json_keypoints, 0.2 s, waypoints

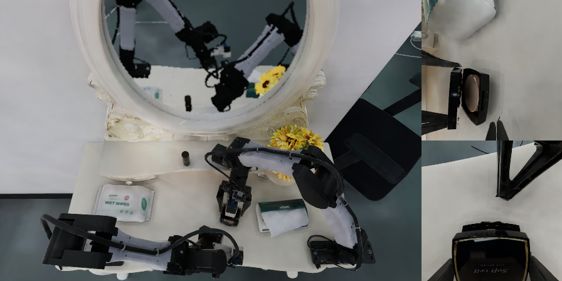R 132 -47 43, -65 16 -74, 25 97 -2, 67. L 58 -9 40, 51 -53 -67, -75 9 -65, 0. Camera -91 37 928, 49 -2 -87, -1 -100 1
{"right": {"points": [210.4, -65.7, 131.8, 120.7, -88.9, 43.9, 142.9, -4.5, 42.3]}, "left": {"points": [-3.8, 55.1, 120.7, 50.5, -7.8, 33.6, 65.5, -9.7, 46.6]}}

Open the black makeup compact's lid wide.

{"right": {"points": [210.7, -65.7, 135.4, 127.0, -68.6, 46.4, 138.9, -23.3, 46.0]}, "left": {"points": [-19.1, 25.6, 122.5, 65.8, -21.0, 51.0, 76.3, -23.6, 67.9]}}
